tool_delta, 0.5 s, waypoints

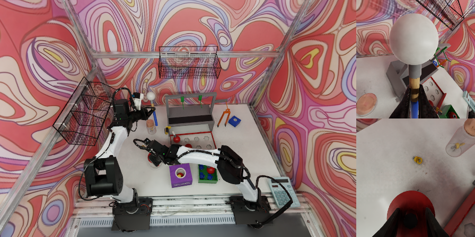R -145 795 384, -47 78 41, 64 -2 77, 39. L -150 602 575, 67 27 69, 71 -49 -50, 13. Camera 891, 0 77 64, 100 1 0

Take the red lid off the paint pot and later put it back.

R500502455501500500501 L500501500500500500487
